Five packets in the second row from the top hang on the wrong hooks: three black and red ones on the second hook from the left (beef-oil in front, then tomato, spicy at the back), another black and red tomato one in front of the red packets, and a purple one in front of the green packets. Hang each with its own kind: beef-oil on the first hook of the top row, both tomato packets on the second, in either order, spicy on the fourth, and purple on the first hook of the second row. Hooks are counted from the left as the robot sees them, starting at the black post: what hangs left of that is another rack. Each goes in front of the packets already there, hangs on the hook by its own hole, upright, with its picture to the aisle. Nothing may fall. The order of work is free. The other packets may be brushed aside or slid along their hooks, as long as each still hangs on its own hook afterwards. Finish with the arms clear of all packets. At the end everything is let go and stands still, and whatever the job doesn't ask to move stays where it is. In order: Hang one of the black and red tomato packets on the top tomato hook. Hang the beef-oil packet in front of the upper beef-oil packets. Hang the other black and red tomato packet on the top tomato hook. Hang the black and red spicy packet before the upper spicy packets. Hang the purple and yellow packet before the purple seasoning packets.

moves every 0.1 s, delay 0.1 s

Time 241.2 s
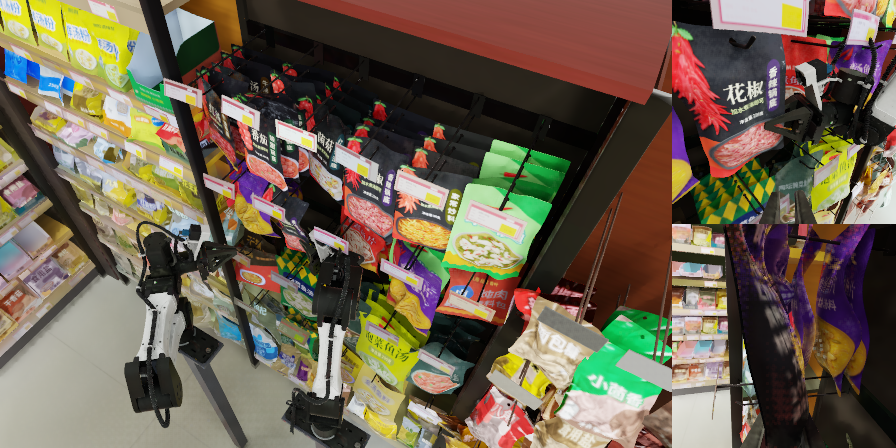C551 R478774465431494572573491568019 L436757444596502528528491404009

R495496494
R495495494502502500490
R496495496
R498496498
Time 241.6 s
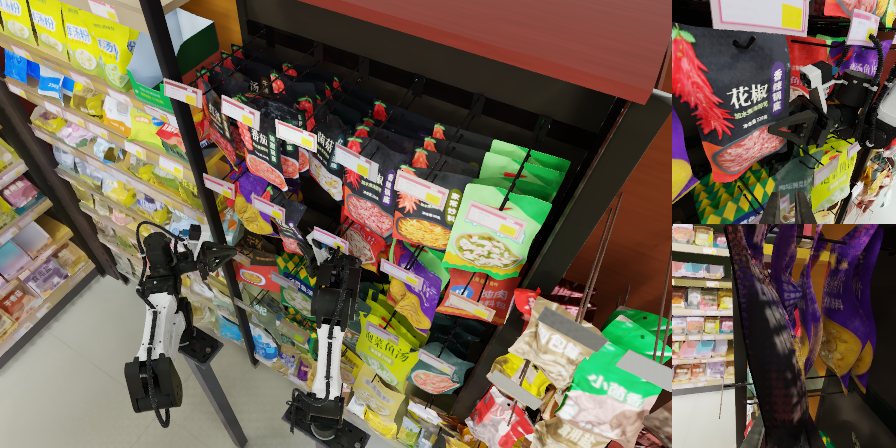C551 R477774462431494572572491568019 L436757444596502528528491404009

R499497500
R500498501
R500497501
R500497501
R500498501
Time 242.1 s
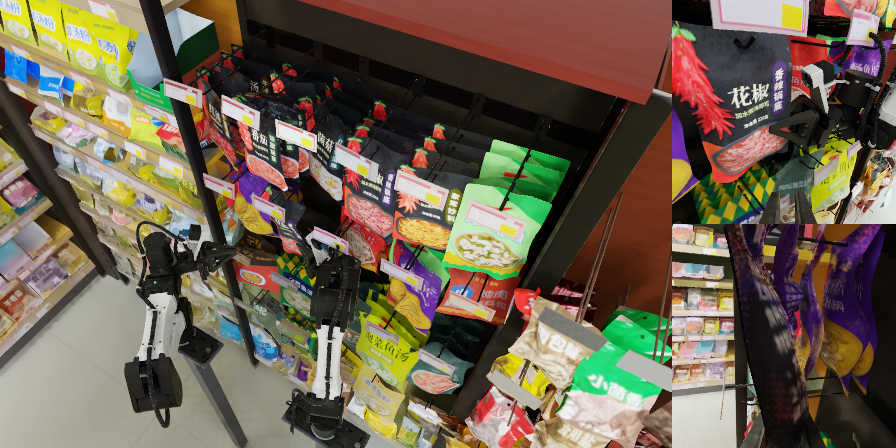C551 R477773462432494573573491568019 L436757444596502528528491404009

hold
hold
hold
hold
